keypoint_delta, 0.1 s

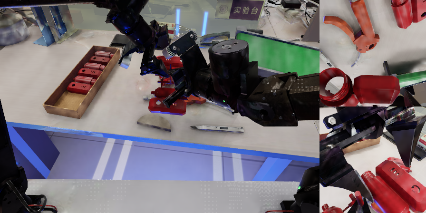R 24 321 412, -58 32 75, 74 -18 64, 4. L 12 340 483, 56 82 10, 15 -22 96, 81. Camera 491, -2 73 69, 100 2 0

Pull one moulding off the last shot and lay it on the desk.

R500500500504499503497501497 L503502500501499505499501496
